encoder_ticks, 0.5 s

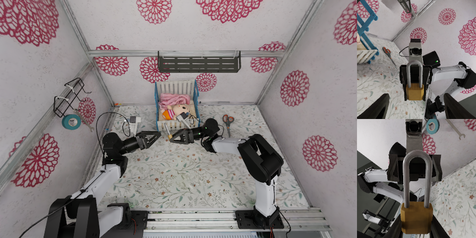R joints 34 119 67 67 -73 64, 293 88 232, -30 95 8, 61 26 -75, 35. L joints 2 72 29 46 66 -53, 300 155 265, 42 -91 2, -60 -26 75, 77. Camera -57 52 804, 64 1 -77, 0 -100 -1
2432,3403,2814,2810,1219,2780,35,2069,2862,2381,2569,2802,1443,77

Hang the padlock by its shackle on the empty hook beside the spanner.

2432,3403,2814,2810,1219,2780,0,2040,2873,2375,2591,2764,1435,77
